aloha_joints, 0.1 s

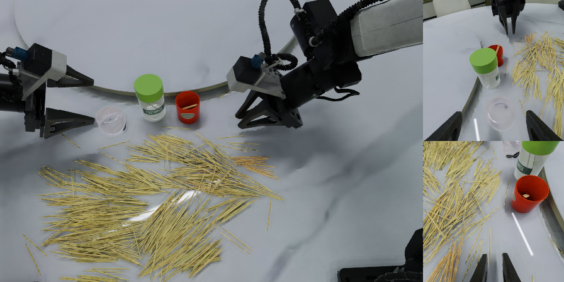R joints 16 106 56 -27 -48 -74, 288 -94 44, -7 75 -66, 100 10 0, 17. L joints 3 102 47 -20 66 83, 309 174 80, 16 -91 -39, -98 -10 -16, 71. Camera -62 -12 531, 53 -4 -85, -5 -100 2
[0.058, 1.772, 0.818, -0.352, 1.155, 1.457, 0.76, 0.285, 1.854, 0.980, -0.477, -0.835, -1.285, 0.18]

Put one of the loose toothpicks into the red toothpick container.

[0.058, 1.772, 0.818, -0.352, 1.155, 1.459, 0.77, 0.282, 1.859, 0.989, -0.506, -0.853, -1.291, 0.18]
